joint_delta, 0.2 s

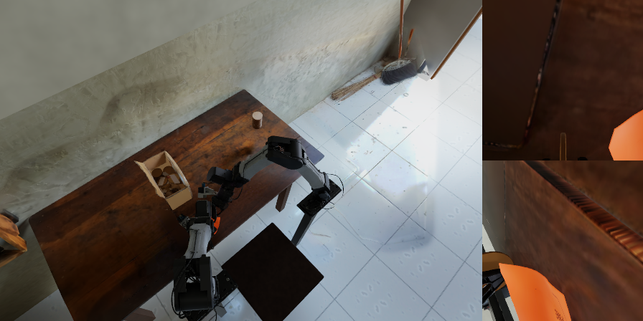R joints 46 125 70 -2 -46 40, 237 106 12, -25 77 -59, 21 -55 -81, 0. L joints -36 77 35 -41 -10 -50, 190 206 27, 20 6 -98, 24 -97 -1, 18. Camera -175 300 1147, 41 -35 -84, -65 -76 0

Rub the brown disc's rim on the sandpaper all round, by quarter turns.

R501506499480516497500 L505502505494512509501
